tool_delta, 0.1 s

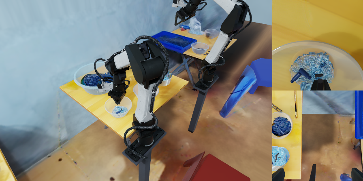R 278 348 1137, -37 87 33, 66 0 76, 94. L -97 616 679, -12 99 5, 35 -1 94, 8. Camera 676, 0 62 78, 100 0 0

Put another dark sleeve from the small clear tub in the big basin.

R500500500 L499499487498501500492
